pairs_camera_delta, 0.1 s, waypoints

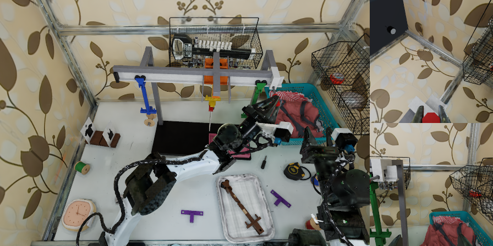R 384 23 630, 6 -88 47, 100 4 -5, 54. L 272 -66 651, 68 -73 -8, 63 52 58, 14. Camera 881, -2 -62 -78

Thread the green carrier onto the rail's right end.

R: position x=+1 y=+0 z=+0 rotation rx=+0.0 ry=+0.4 rz=+0.4 grip=+1 | L: position x=+1 y=-8 z=+7 rotation rx=+0.0 ry=+0.2 rz=-0.5 grip=-14
